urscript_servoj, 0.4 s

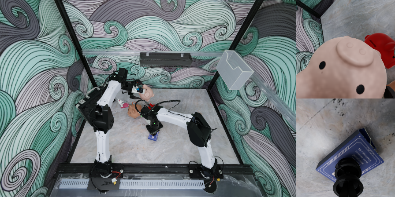R joints 53 120 95 -67 0 23, 236 8 59, -2 -3 -100, 50 -87 2, 1. L joints -9 121 120 -59 47 100, 464 103 237, 21 -78 -59, -76 25 -60, 94. Camera -149 66 868, 66 -1 -75, 0 -100 2
servoj([0.9238, 2.1018, 1.6605, -1.1695, -0.0045, 0.3933]) # right
rq_move(253) # right
servoj([-0.1623, 2.1170, 2.0926, -1.0266, 0.8237, 1.7434]) # left
rq_move(12) # left

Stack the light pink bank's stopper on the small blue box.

servoj([0.9138, 2.1076, 1.6411, -1.1280, -0.0063, 0.3744]) # right
rq_move(255) # right
rq_move(114) # left
